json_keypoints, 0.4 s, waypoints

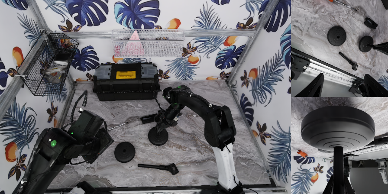R 299 -19 115, -43 57 -70, -80 -60 1, 15. L 149 207 271, 37 -23 -90, 57 -71 41, 67. Camera -118 54 883, 64 -1 -77, -2 -100 0
{"right": {"points": [351.0, -86.7, 199.6, 313.5, -8.3, 115.1, 285.0, -29.4, 115.5]}, "left": {"points": [104.5, 234.3, 379.2, 173.5, 176.4, 288.9, 124.4, 238.1, 253.3]}}

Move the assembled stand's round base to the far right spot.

{"right": {"points": [439.4, -194.3, 211.8, 437.7, -108.3, 127.5, 417.8, -110.8, 127.7]}, "left": {"points": [104.3, 234.4, 379.2, 173.2, 176.7, 288.9, 124.4, 237.9, 253.4]}}
